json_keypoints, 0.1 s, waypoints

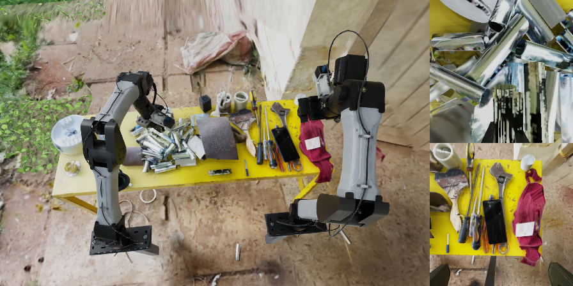R 274 -354 299, 44 0 -90, 2 -100 1, 92. L 394 159 78, -21 -27 -94, -81 59 1, 16. Camera -133 -22 948, 45 -3 -89, -9 -100 -2
{"right": {"points": [221.6, -354.1, 407.0, 273.4, -298.2, 298.7, 275.6, -410.4, 299.9]}, "left": {"points": [419.3, 191.9, 190.8, 379.6, 169.8, 78.3, 409.0, 148.5, 77.9]}}

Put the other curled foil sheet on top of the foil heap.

{"right": {"points": [221.6, -354.1, 407.2, 273.5, -298.2, 298.9, 275.6, -410.3, 300.1]}, "left": {"points": [418.4, 191.3, 188.1, 372.2, 173.8, 75.8, 412.7, 144.1, 75.0]}}
